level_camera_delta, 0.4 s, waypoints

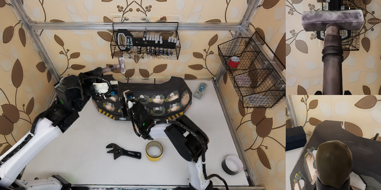R -104 716 561, -53 9 85, 85 4 52, 24. L -180 474 516, 29 6 96, -2 100 -6, 21. Camera 881, 0 77 64, 100 0 0

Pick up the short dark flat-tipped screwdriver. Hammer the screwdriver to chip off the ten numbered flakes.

R505507496500499499476 L501545498500500500479
